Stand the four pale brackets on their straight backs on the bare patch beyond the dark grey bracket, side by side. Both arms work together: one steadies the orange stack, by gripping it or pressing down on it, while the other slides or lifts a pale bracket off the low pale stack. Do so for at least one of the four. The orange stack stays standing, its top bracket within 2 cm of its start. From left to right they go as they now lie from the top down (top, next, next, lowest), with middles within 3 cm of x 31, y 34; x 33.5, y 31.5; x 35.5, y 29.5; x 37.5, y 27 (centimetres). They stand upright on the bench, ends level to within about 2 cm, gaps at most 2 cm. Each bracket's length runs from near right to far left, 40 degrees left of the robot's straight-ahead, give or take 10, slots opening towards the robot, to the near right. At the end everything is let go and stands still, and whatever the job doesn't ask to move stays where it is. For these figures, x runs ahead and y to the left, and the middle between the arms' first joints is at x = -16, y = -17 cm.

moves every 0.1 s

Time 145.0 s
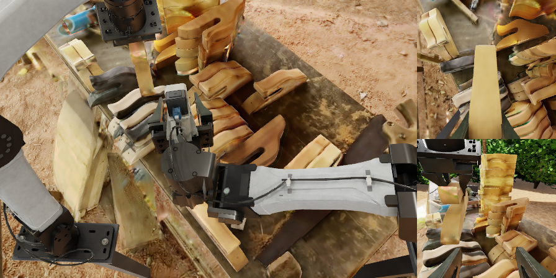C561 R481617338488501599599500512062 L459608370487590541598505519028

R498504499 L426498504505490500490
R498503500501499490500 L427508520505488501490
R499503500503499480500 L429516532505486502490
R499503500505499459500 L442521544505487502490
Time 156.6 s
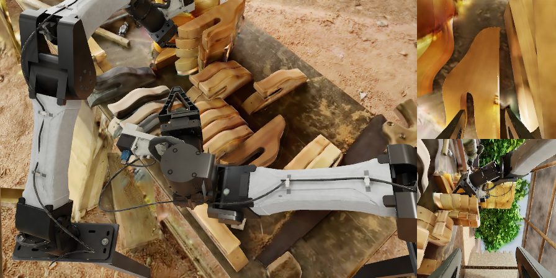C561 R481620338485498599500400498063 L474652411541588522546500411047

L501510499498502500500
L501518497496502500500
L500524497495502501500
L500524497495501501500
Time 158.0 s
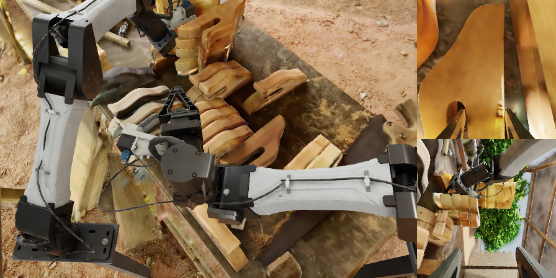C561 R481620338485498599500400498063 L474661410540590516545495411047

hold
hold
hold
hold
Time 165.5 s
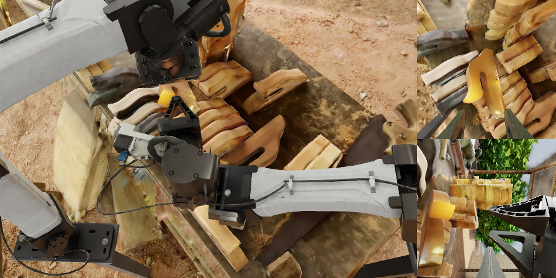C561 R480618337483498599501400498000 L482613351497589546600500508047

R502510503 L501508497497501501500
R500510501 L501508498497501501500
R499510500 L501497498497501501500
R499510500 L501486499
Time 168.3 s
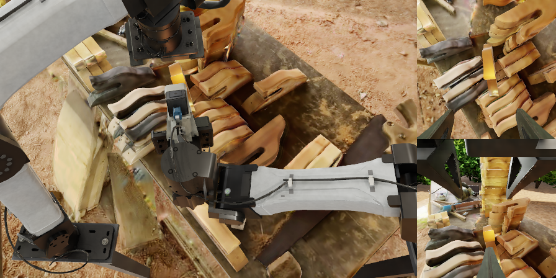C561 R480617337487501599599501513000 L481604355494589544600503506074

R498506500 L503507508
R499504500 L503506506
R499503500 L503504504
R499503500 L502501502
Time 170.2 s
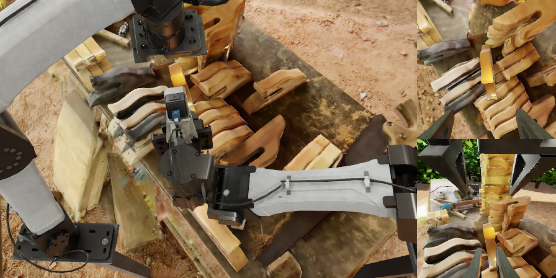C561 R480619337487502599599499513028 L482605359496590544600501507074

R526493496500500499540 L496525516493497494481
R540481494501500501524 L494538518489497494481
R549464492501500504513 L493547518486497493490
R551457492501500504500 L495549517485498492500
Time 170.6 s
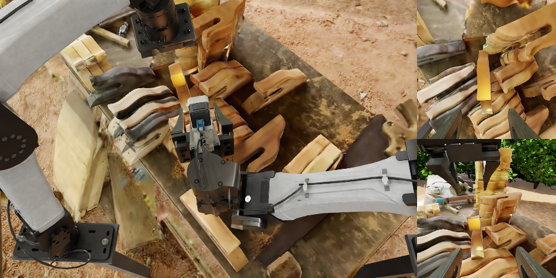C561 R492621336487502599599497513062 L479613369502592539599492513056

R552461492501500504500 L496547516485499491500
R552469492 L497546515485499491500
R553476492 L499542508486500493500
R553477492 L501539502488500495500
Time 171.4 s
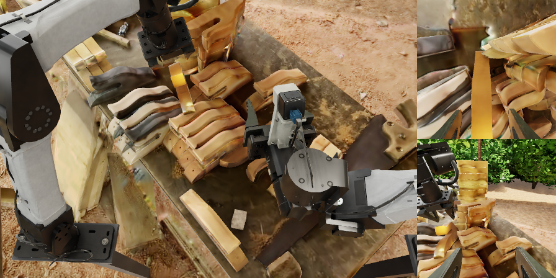C561 R521610332487501599599499513062 L479633378511597523597484519056

R519489498 L501528491493501503500
R513492498 L500523490494501503500
R510492499 L500516491495501502500
R510491499 L499513491496500502500
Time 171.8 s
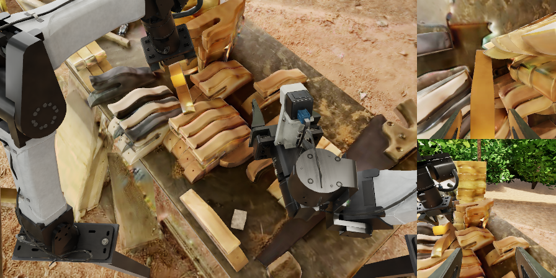C561 R522610331487502599599499513062 L479637378510597521597486520056

R509491499 L499512491496500501500
R509491499 L499512492496500501500
R509491499 L499512491496500502500
R509491499 L500511491496501502500
R509491499 L499511491496500502500
R507491499 L499511492496500501500
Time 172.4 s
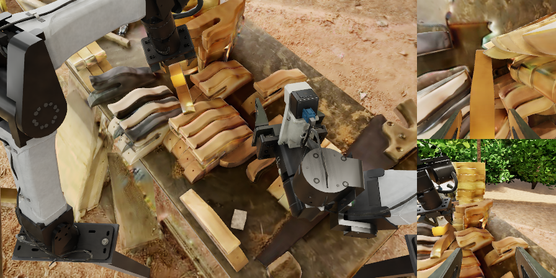C561 R524608331487501599599500513062 L479637378510597520597486520056

R505495500 L498510492497500501500
R502499500 L499510491497500501500
L499510491496500502500
L499509491496500502500
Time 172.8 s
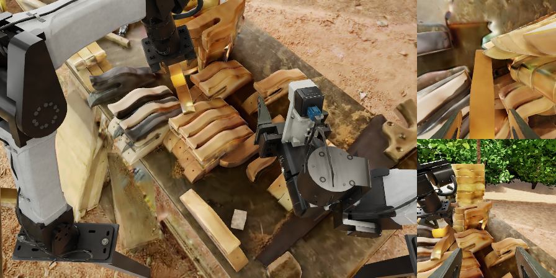C561 R525607331487501599599500513062 L479637378510597520597486520055

L499508491497500501500
L499508492497500501500
L498508491497500502500
L499508491497500502500
L498508491497500502500
L498508492497500501500
L498508492497500501500
L498508491497500502500
L499508491497500502500
L499508491497500501500
L498508492497500501500
L498508492497500502500
L498508491497500502500
L499508491497500501500
L498508492497500501500
L498508492497500502500
L499508491497500502500
L499508491497500501500
L498508492497500501500
L498508492497500502500
L499508491497500502500
L498508491497500501500
L498508492497500501500
L498508491497500502500
L499508491497500502500
L499508491497500501500
L498508492497500501500
L498508492497500502500
L499512489497500502500
L499515488497500501500
L499518486497500502500
L500517484497500501500
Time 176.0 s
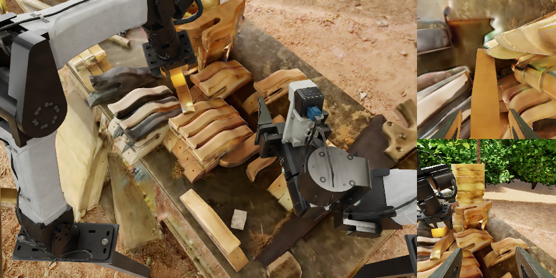C561 R525607331487501599599500513062 L479641378509598519597487520055

L500511486
L501506487
L502497493
L502492498
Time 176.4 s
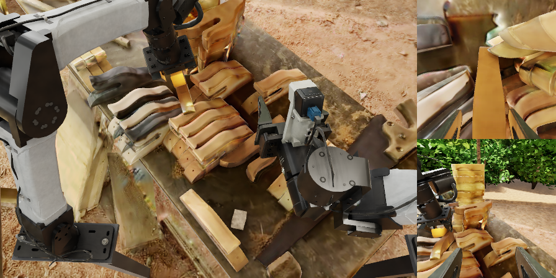C561 R525607331487501599599500513062 L478643377509598518597488520055

L503492498
L503494499
L502500496
L501502494
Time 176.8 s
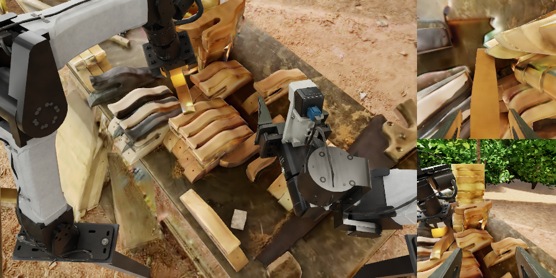C561 R525607331487501599599500513062 L479641378509598519597487520055

L501502495
L501502495
L501502495
L501502495
L501502495
L501502495
L501502496
L501502496
L501502495
L501502495
L501502495
L501502496
L501502496
L501502496
L502501496
L501501496
L502501497
L502501497
L502501497
L502501497
L502501497
L502501497499500500460
L502501497499500500460
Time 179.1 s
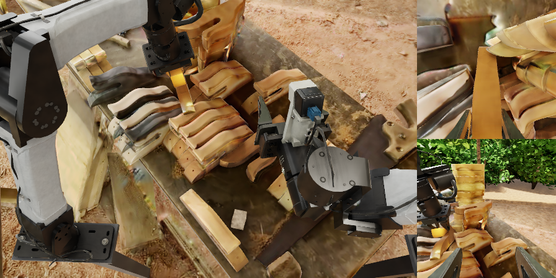C561 R525607331487501599599500513062 L478641377509598518597487520031

L502501498499500500466
L502501498499500501472
L502501498499500500472
L502501499500500500472
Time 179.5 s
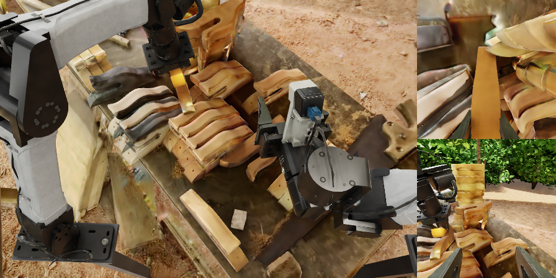C561 R525607331487501599599500513062 L479641377509598518597488520028

L502498496498500500527
L502496493495501499527
L503490491493501498522
L505486491492501496500
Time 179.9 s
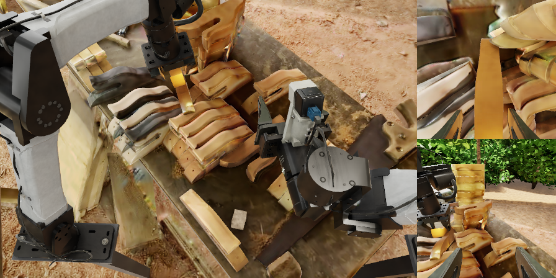C561 R525607331487501599599500513062 L478639374508599511597489520054

L504485492493501496500
L504485494495501496500
L503476493501500498500
L501468493506500500500
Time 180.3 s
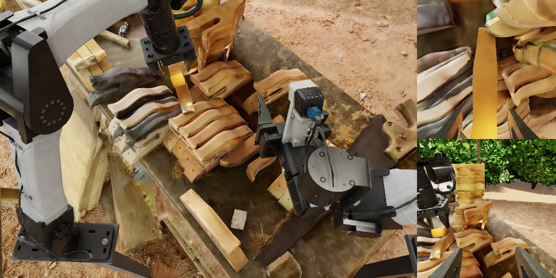C561 R525607331487501599599500513062 L479634372511599506597488520054

L498459492511499501500
L498448491515498502500
L497444492516497501500
L495447495516497501500
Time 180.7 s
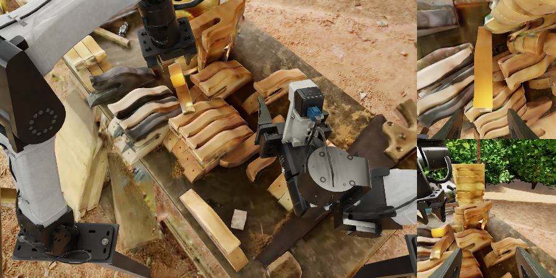C561 R525607331487501599599500513062 L480623368508599514598489518054

L494465498511497501500
L494478500508497501500
L495486500506498500500
L496487500505498500500
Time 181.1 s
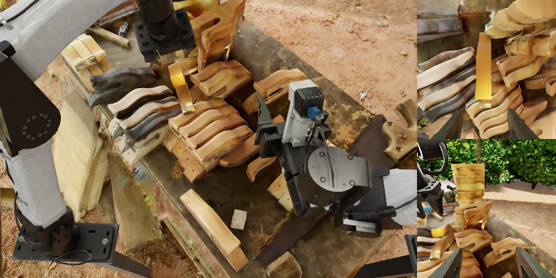C561 R525607331487501599599500513062 L480619368507598519598489519054

L496487499504499500500
L497487499504499500500
L497487499504499499500
L497488499505499499500
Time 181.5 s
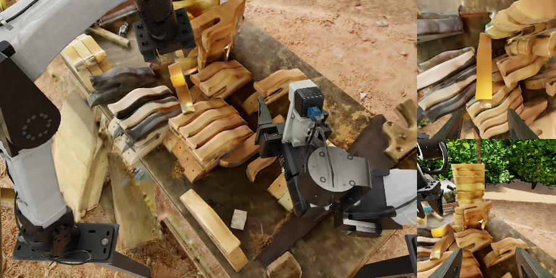C561 R525607331487501599599500513062 L479619368507598519598490519054

L497488499504499499500
L497488499504499500500
L497488499504499500500
L497488499504499499500
L497488499504499499500
L497488499504499499500
L497488499504499499500
L497488499504499499500
L497489499504499500500
L498492499503499500500
L499497499
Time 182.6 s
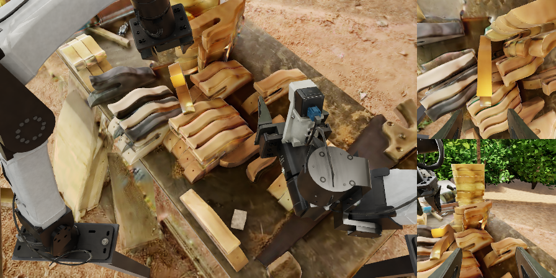C561 R525607331487501599599500513062 L479616368507597522597488520054

hold
hold
L499511503
L498522507499501500500
L496535512497501500500
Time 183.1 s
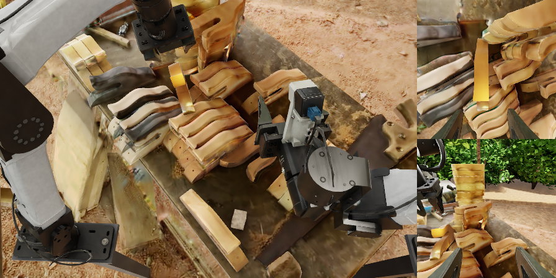C561 R525607331487501599599500513062 L480619370509597524597486520054

L494542515496502500500
L492546516496503499500
L492550514494504500500
L495548506492504502500
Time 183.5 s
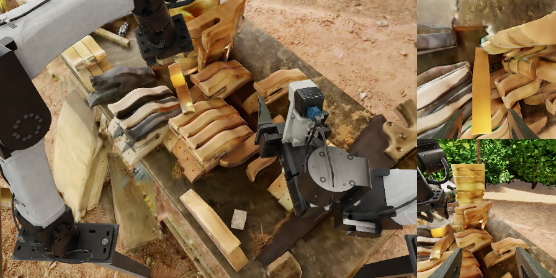C561 R525607331487501599599500513062 L478628376511596526597483520054

L498545501491504503500
L500545498490503504500
L500544497490503504500
L499538497491502503500
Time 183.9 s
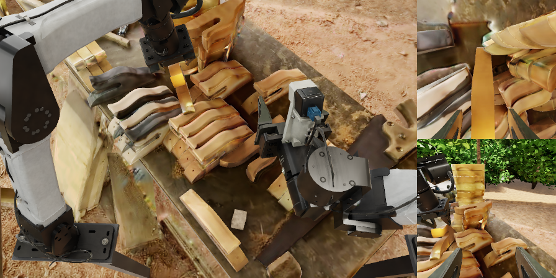C561 R525607331487501599599500513062 L479636376510597522597486519054

L499533496492502503500
L499527496493502502500
L498524497494502502500
L499520499495502501500
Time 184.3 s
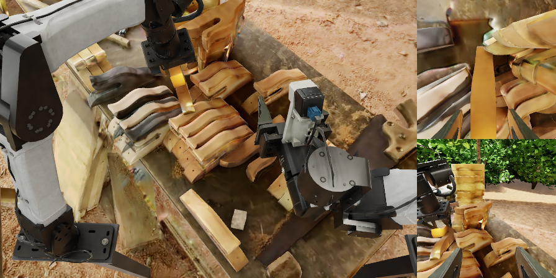C561 R525607331487501599599500513062 L479638376509597521597486519054

L501516501496502501500
L501517500495502501500
L500517500495502501500
L500516501495502501500
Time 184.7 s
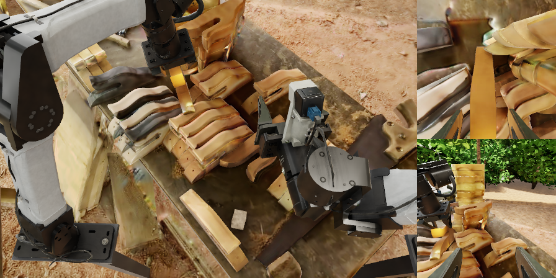C561 R525607331487501599599500513062 L479638376509597521597486519054

L500515500496502501500
L501515500496502501500
L500515500496502501500
L500515501496502501500
L500515501496502501500
L500515500496502501500
L500515501496502501500
L500515501496502501500
L500515500496502501500
L500515500496502501500
L500515500496502501500
L500515501496502501500
L500515501496502501500
L500513500496502501500
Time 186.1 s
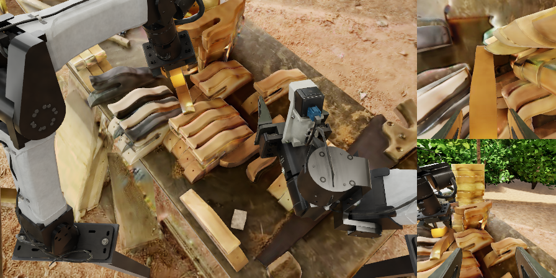C561 R525607331487501599599500513062 L479639376509598520597487519054

L500510500497502500500
L500509501
L500509500
L500509501
L499509501
L499509501
L499509501
L499509501
L499510501
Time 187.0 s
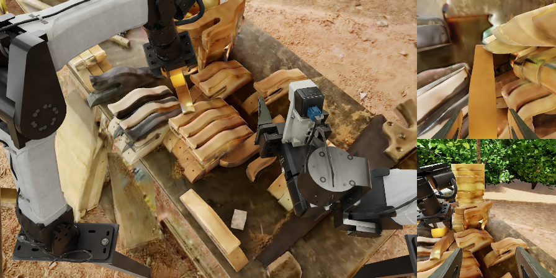C561 R525607331487501599599500513062 L479640376509598519598487518054

L499511501
L499510501
L498510501
L497510499498500501460
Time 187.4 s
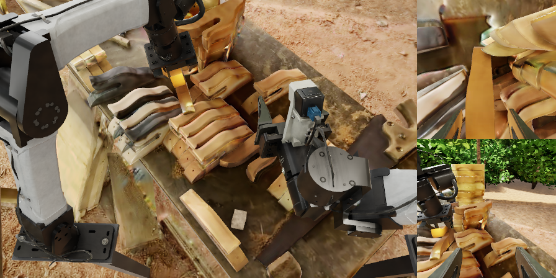C561 R525607331487501599599500513062 L480641377510598519598486517044

L497510498498500501460
L497510497497500502466
L497511497497500502472
L497510497497500501472
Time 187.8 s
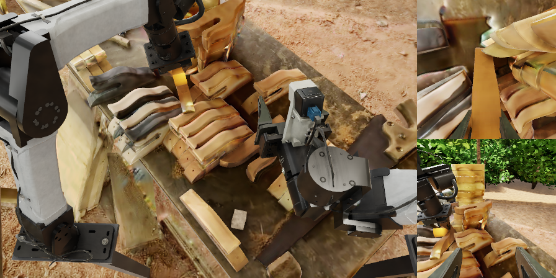C561 R525607331487501599599500513062 L480641378510598519597486518029

L497510497497500501472
L497506494495500501490
L498502492493501500490
L499495490491501499490
L500488489489501498490
L502482490491501497490
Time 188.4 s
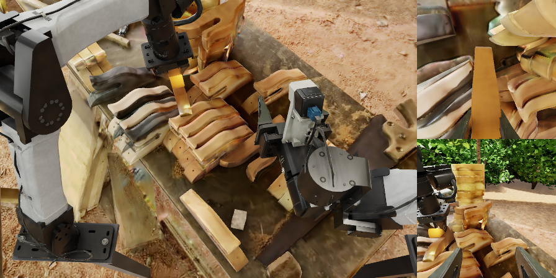C561 R525607331487501599599500513062 L478640374508599510598490518029

L504478494495501496490
L502467494504500497490
L499459493510499499490
L496449489514498501490
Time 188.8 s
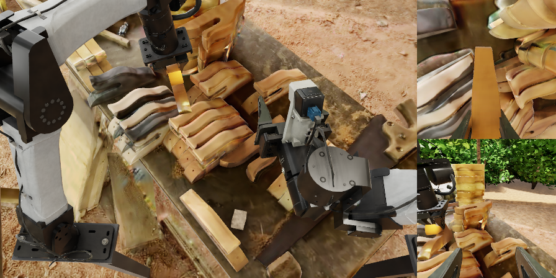C561 R525607331487501599599500513062 L478634372509599507598490518029

L494437486518498501490
L494439487519497501490
L493446490517496502490
L493464494512496502490
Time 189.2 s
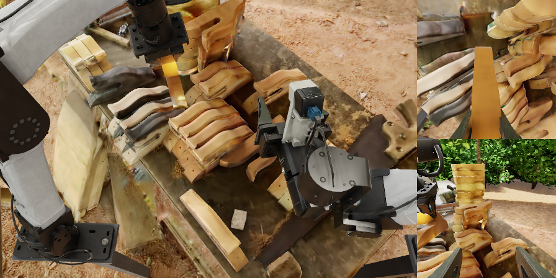C561 R525607331487501599599500513062 L477620367507598520598490516029

L495476498509496501490
L496481500507497500490
L497482499506498499490
L499482499505498498490
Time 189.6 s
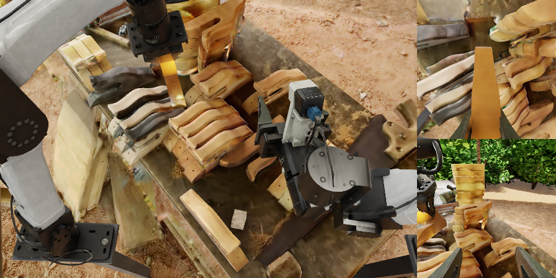C561 R525607331487501599599500513062 L476619367505597522598491517029

L499482499505498498490
L499482499505498498490
L499482499505498498490
L499482499505498498490
L499482499505498498490
L499483499505499498490
L499487498504499499490
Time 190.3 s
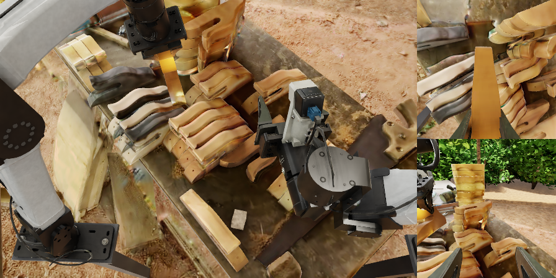C561 R525607331487501599599500513062 L476616367506597525598489518029

L500493499
L500498499
hold
hold
L485497503503498503490
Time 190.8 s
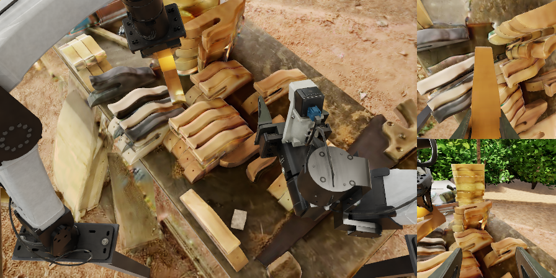C561 R525607331487501599599500513062 L476615367506596526598489519029

L470495505506496506490
L448493511510492510490
L430494517513489513490
L419501533514485516490
